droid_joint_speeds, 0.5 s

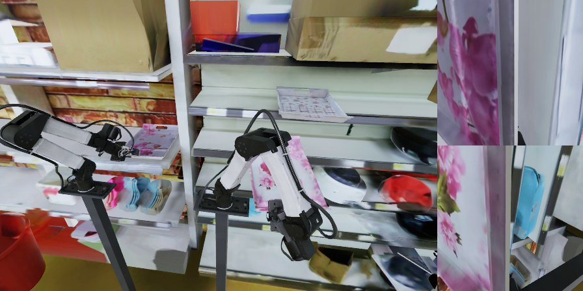R joints -132 115 63 -85 -36 -66, -46 -509 257, 83 3 -56, -55 -12 -82, 3. L joints -18 55 12 -5 -2 75, 243 237 231, 65 -18 -74, -76 -3 -66, 3. Camera -628 -389 855, 85 14 -50, 16 -99 0

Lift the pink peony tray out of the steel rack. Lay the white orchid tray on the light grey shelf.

[0.00, 0.00, 0.00, -0.03, -0.02, -0.02, 1.00, 0.01, 0.00, 0.03, 0.01, 0.05, -0.01, 0.72]
